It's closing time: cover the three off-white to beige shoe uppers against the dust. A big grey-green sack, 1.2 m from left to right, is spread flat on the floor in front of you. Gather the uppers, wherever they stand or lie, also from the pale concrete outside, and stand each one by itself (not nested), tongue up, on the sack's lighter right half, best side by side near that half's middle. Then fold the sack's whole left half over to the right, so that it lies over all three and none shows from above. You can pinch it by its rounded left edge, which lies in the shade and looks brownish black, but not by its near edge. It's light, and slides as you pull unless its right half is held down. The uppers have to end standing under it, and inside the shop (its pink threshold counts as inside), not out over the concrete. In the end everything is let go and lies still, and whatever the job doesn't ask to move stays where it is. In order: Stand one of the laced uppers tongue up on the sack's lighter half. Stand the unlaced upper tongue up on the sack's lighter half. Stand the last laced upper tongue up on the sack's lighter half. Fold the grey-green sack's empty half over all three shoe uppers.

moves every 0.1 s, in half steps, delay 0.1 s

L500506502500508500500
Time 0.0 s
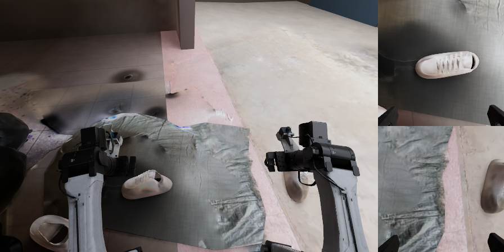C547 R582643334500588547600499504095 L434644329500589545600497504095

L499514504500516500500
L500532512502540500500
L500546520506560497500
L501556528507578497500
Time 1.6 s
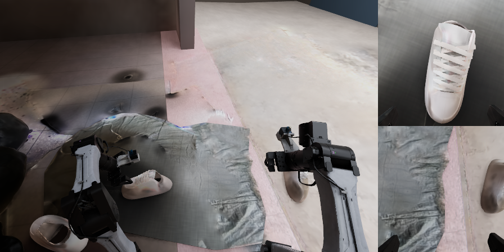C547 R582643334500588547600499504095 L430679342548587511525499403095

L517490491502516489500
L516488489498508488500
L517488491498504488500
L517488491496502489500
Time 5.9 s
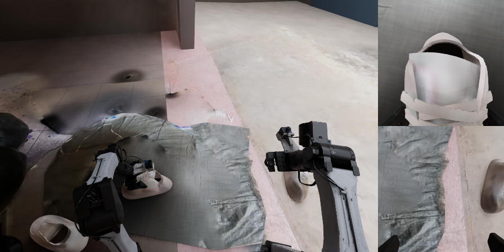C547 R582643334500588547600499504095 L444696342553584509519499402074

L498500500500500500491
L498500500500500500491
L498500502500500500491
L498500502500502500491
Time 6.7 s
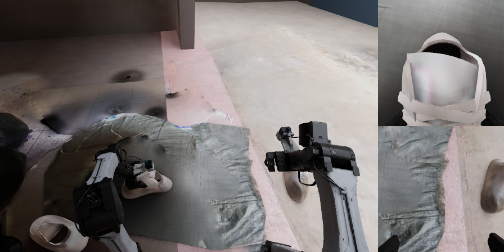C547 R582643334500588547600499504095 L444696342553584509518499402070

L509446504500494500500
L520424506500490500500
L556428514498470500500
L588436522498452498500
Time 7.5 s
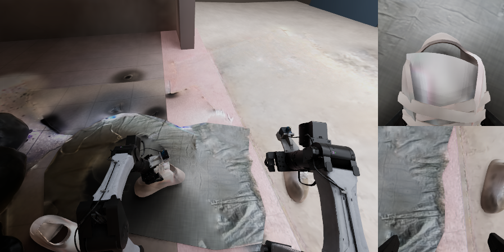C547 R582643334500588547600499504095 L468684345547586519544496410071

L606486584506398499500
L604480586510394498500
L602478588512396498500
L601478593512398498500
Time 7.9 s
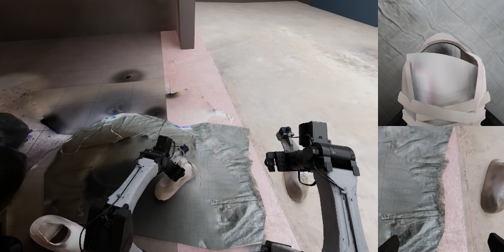C547 R582643334500588547600499504095 L489685350533589532574497433071

L602482598514408497500
L602484595516418499500
L593490582516438497500
L581496572514454499500
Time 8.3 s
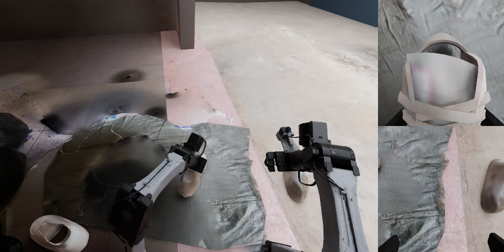C547 R582643334500588547600499504095 L510685361520589542591499459071

L551498555512468500500
L533496545510476500500
L508492533510482500500
L499488529511486502500
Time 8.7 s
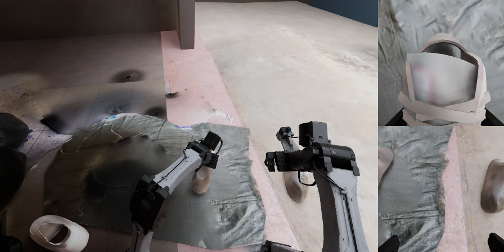C547 R582643334500588547600499504095 L519686365516589544595499467071

L497488525513488502500
L497488527513490502500
L499490527512490500500
L499490527512490500500
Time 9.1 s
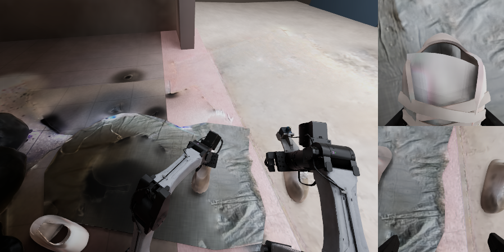C547 R582643334500588547600499504095 L518686365514589544595500469071

L501490524510492500500
L504490522510496498500
L503492516506498499500
L503496507
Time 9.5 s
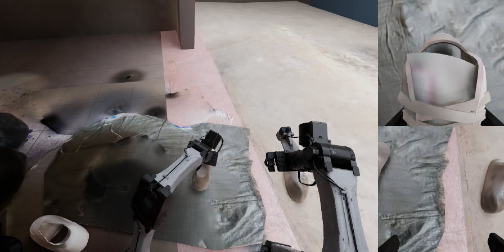C547 R582643334500588547600499504095 L518685368513587548596501472071

hold
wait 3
L500520498
L500534498
L499544496
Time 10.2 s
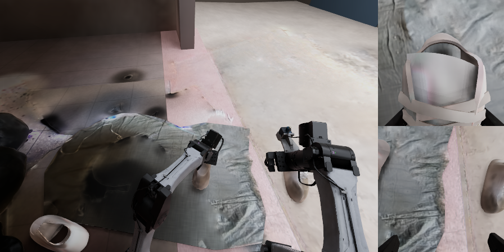C547 R582643334500588547600499504095 L519685369514586550596501473071

L497552493
L497546494
L499534496
L499530494
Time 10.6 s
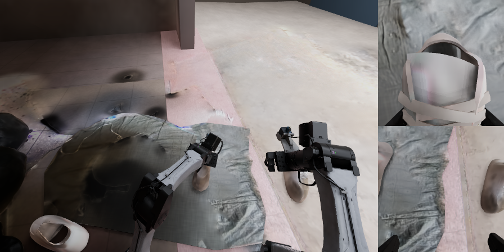C547 R582643334500588547600499504095 L519691369513586549596501473070

L497530494
L495534493
L494536491
L496536491
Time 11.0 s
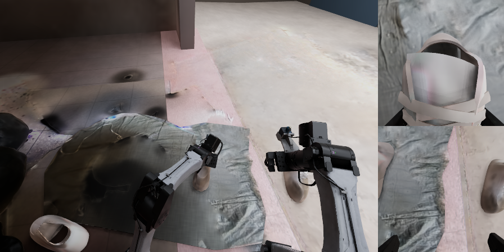C547 R582643334500588547600499504095 L519693369514585550596501473070

L496530491
L496524491
L494520491
L494520491
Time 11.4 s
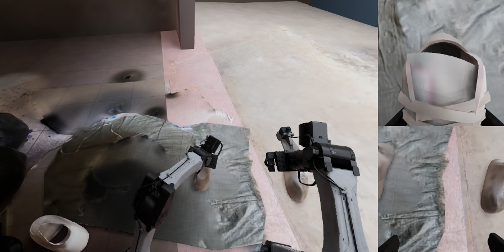C547 R582643334500588547600499504095 L519694369514585550596501473070

L492520489
L494520489
L494518489
L494514491
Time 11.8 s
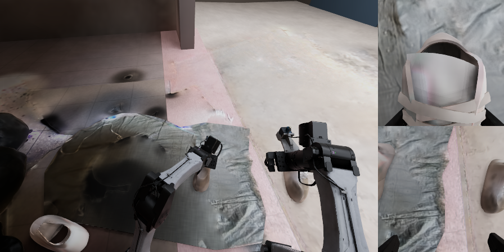C547 R582643334500588547600499504095 L519695369514585550596501473070

L494514491
L494512491
L496512491
L496512491
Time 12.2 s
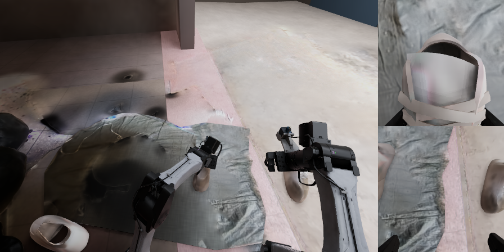C547 R582643334500588547600499504095 L519695369514585551596500473070

L496512491
L496512491
L496512491
L495512493
L495512493
L495512493
L496512491
L496512491496500503518
L496512491496500503518
L499506494496500501511
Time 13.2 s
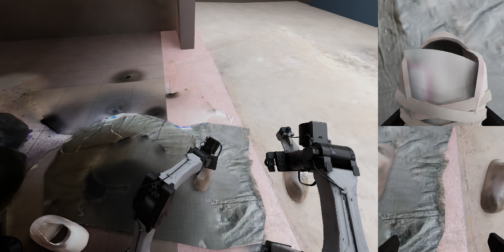C547 R582643334500588547600499504095 L517698367512587548596502473087

L507486507
L510480510505500495500
L510478510505500495500
L507470505505500495500
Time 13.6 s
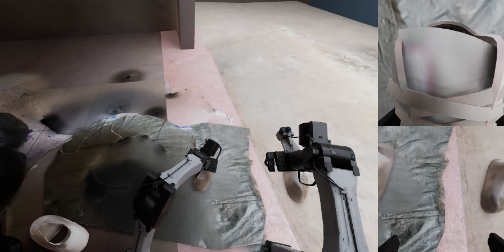C547 R582643334500588547600499504095 L517698367512587547596502473087

L503462495
L495438474
L489410455
L487374443505500495500
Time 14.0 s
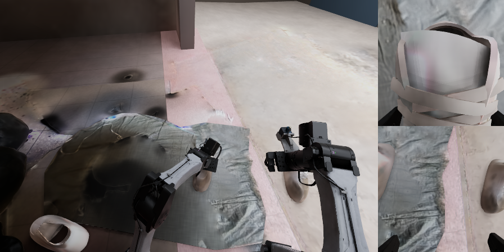C547 R582643334500588547600499504095 L517696365511588546596503472087

L486352438507500495500
L473346446505494495500
L460354451504490497500
L409400450498470500500
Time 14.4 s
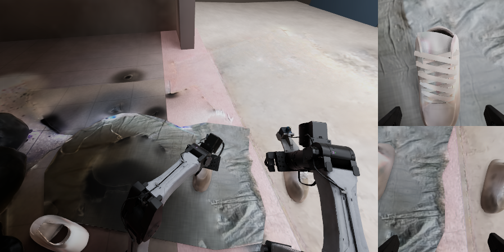C547 R582643334500588547600499504095 L517674358515586549596499472087

L363444445496454501500
L326476442492440502500
L307494448492430502500
L311496451496428501500
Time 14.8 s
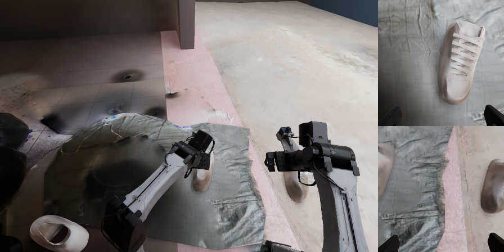C547 R582643334500588547600499504095 L496667350504588547600498495087

L319500447496430501500
L324498440498432500500
L325498436498432500500
R509506502 L331500427498434500500
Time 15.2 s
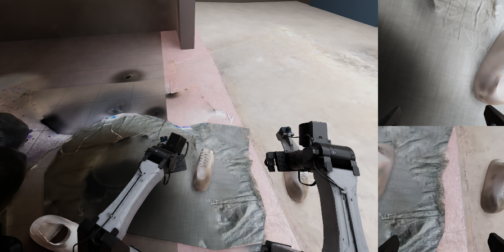C547 R582643334500588547600499504095 L469668343489589543595497530087

R519512504500502500500 L334502420496436501500
R543530512502504500500 L340504411494438501500
R563546519502506502500 L343504406494442501500
R582560525506506501500 L350506398492444502500
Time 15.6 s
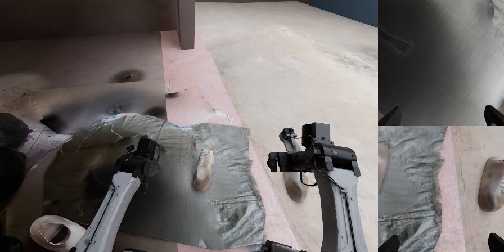C547 R589648334502589546600498498095 L442667332477590536579496561087

R592562533508504500500 L357508393492448502500
R595566541510502500500 L365510390492452500500
R599566548512500500500 L371512388491456498500
R599566548514500499500 L375512390491460498500
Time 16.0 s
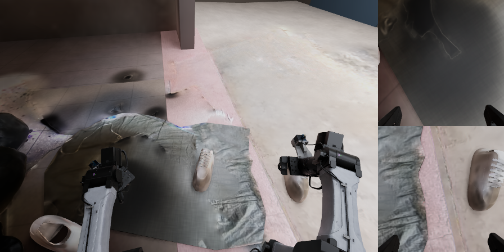C547 R605659337505589545599499490095 L417667316466591524554497584087

R601564548514502499500 L380514393491462496500
R601564548516502499500 L383516400491468496500
R603564547514502499500 L382516407493474495500
R600564544514502499500 L381518423495484497500
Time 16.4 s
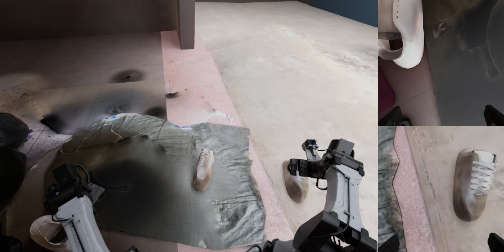C547 R622671341507588547599500484095 L396669298465593510528500596087

R598562542514504499500 L375510434500492502500
R583554539514502497500 L383502451503502506500
R572544535512502498500 L391500462504510509500
R550528529510498498500 L419498479504514509500
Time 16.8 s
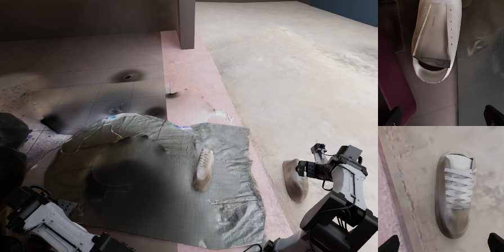C547 R637682345510587549598501479095 L377673286467594505518501598087

R535516524510498498500 L441496489504514509500
R520500519510496498500 L467490500503512507500
R512490518510496498500 L480486504503508507500
R507490513508496498500 L489488504503506507500
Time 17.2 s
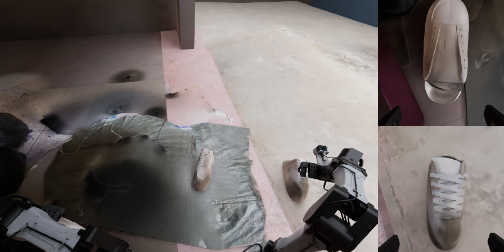C547 R641685347511586550598501478095 L371674284467594507522501597087

R504492511506496501500 L492490502503504506500
R504494509506496501500 L494490499503502506500
R504494509504496501500 L494492499
R504494509 L494492499
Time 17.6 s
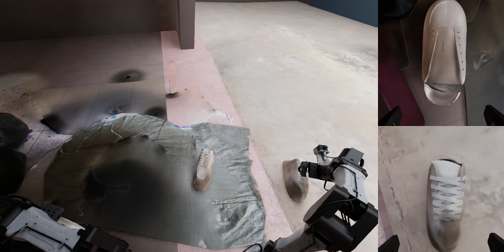C547 R641684347510585552598501479095 L370674284466594508523500597087

R502496508 L496492501
L498494500
L500494500
L502496500
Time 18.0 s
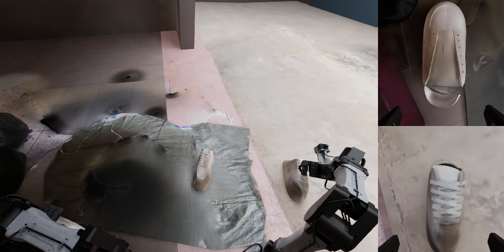C547 R641684348510584553598501480095 L370673285465593509524500597087

L502496500
L502496500
hold
hold
hold
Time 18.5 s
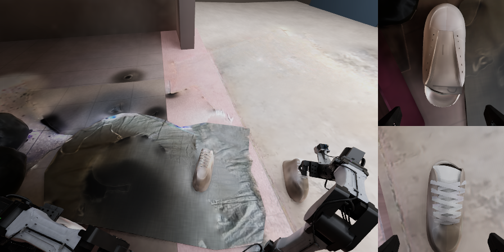C547 R641684348510584553598501480095 L370673285464593509524500597087

hold
R503516504500502500500 L490516502500504500507
R506532509498504500500 L481530506500506502507
R511560526 L465560511501510504500
R513584536496506501500 L458590512502510500500
R512596542496506501500 L452608515500508498500
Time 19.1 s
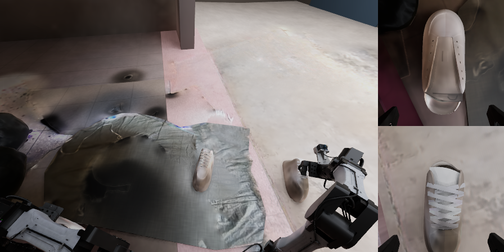C547 R644689351509585552598502479095 L367677285462592511527500596093

R509594547 L448608518500506498500
R511576545502506498500 L454594517
R514562540503506495500 L460580516
R512544528503506495500 L470562512
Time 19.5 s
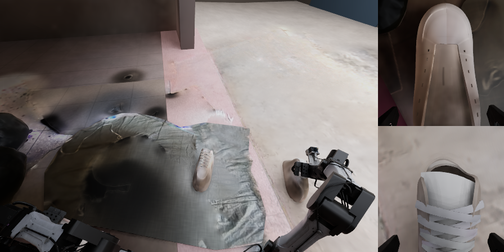C547 R645703358508585551598503479095 L360691287463592511528500596093

R506532521501506496500 L480552510
R502520512499504496500 L489538506
R499512506 L498532502
R498510502 L504530501
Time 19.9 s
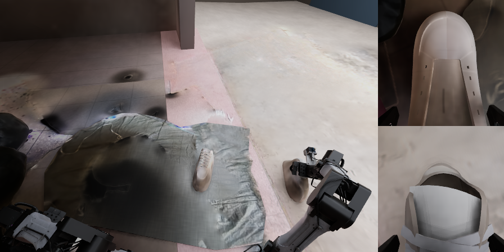C547 R646706360509585552598503479095 L357694288460591512528500596093

R498510500 L506532501498502492500
R498510500 L508532500498502492500
R498510500 L510532500498502492500
R498510498 L510528500498502492500
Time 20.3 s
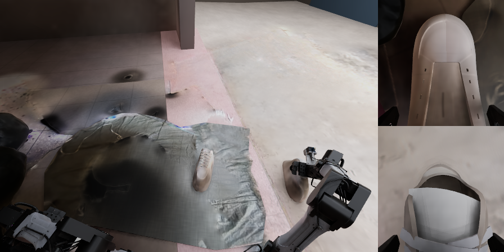C547 R646706361510585552598502479095 L357695288461591512529499596093

R497510496 L506516499
R497510496 L500506500
R497506496
hold
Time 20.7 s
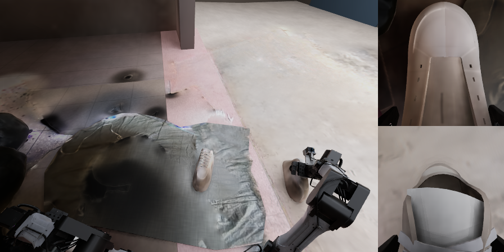C547 R646707360511585551597501477095 L358697288463592512529499596093

hold
hold
hold
R500498502502500500495 L500500500500498500495
R500498502502500500495 L500500500500500500495
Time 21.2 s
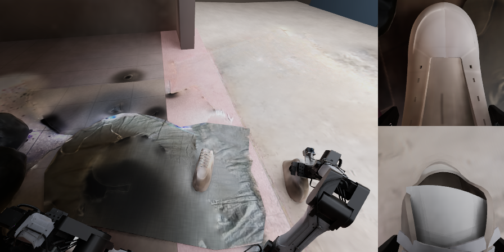C547 R645707360511585551597501477093 L358698288463592512529499596092

R500498500500500500491 L500500500500500500491
R500498500500500500491 L500500498498498500491
R500496500500500500491 L500500498498498500491
R500496500500500500491 L500500498498498500491
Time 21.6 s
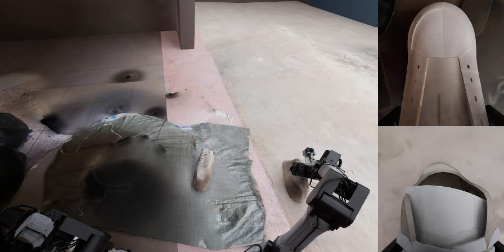C547 R645708360511585551597501477080 L358698289463592513530498595085

R500496500500500500491 L500500498498498500495
R500498500500500500491 L500498498498500500495
R500498500500500500491 L500498498498500500495
R500498500500500500491 L500498498498500500506
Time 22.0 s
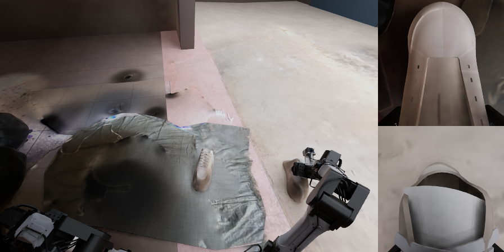C547 R646708360511585551597501477071 L358698289463592513530498595085

R498498500500500500491 L500498498
R500498500500500500495
R500498500500500500495
R500490500500500500495 L500486500
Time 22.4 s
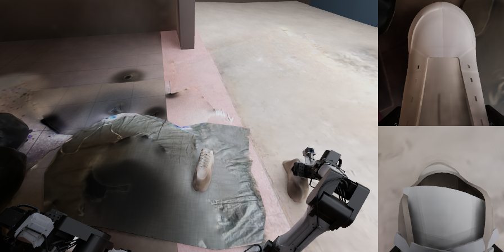C547 R646708360511585551597501477070 L358698288463592513530499596085

R500482500500500500506 L500474500
R500460500 L505442503
R500436500 L507412505500502502500
R500410502 L532404527503514504500
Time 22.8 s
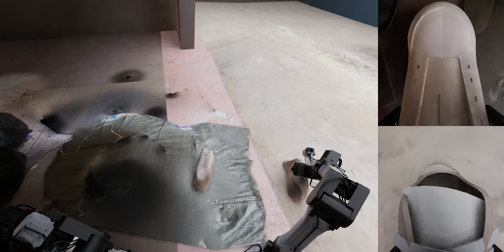C547 R645707360509586549597503477070 L358694288465593511529500596085

R501384504 L561410543503524506500
R493374505507500495500 L607436567503540504500
R483378505507500495500 L630456581502552502500
R456402502 L647478586502556500500
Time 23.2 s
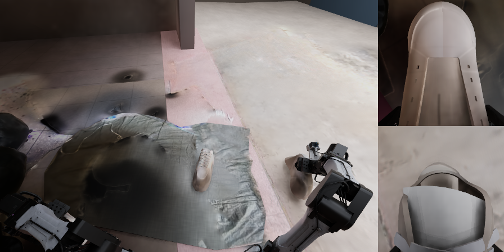C547 R644693361510586550597502477070 L370684297465592517544501590085

R435422502 L651490585502558498500
R407444502502504498500 L647490586502558498500
R388462501502506498500 L643486585504556499500
R380476499500508498500 L640486583504554499500
